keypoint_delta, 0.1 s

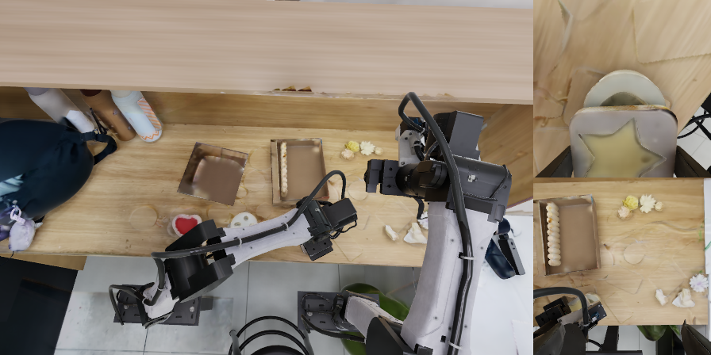R 268 547 244, 2 90 43, 100 0 -6, 92. L 136 802 172, 15 99 7, 43 0 -90, 77. Camera 852, 1 91 41, 100 -1 0

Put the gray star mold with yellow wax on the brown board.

L454426528524494537508495502
